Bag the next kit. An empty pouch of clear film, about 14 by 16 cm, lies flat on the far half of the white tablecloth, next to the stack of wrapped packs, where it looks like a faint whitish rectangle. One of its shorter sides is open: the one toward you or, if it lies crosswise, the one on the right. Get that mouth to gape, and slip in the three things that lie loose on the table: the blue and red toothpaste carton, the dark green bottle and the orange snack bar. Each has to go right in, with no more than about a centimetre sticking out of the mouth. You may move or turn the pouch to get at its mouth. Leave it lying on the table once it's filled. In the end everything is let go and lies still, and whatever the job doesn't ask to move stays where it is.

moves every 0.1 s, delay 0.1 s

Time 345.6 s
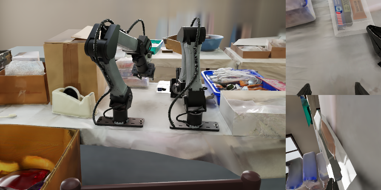C521 R540621591481532593493594467001 L505601570521578558594500466059

hold
R500500500500500500514
R500500500500500500511
R499500500500500500507
hold
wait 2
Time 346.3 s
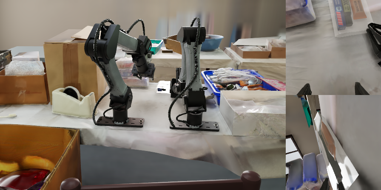C521 R540621591482532593493594467012 L505601570521578558594500466059

R497498492
R496495485
R496486479500499501506
R496472481502500501506
R497456483502500501517
R497452481500501501514
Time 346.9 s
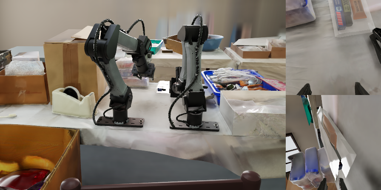C521 R538615585480530593494595468020 L505601570521578558594500466059

R499463480496501501516
R500482480491501500509
R502508486486502499505
R501515492487502499500
R501512497491501500500
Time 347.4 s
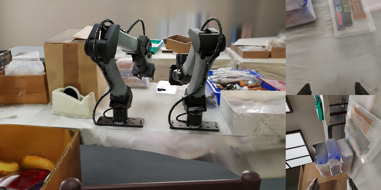C521 R537598580480526595494596473039 L505601570521578558594500466059

R501505499495501501500
R500498502
R499495502
R500493503
R500494502
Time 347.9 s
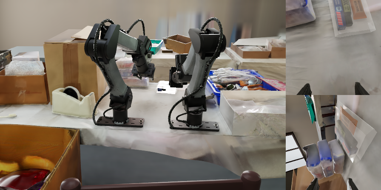C521 R537602579481532593495594466039 L505601570521578558594500466059

R500496501
hold
hold
hold
hold
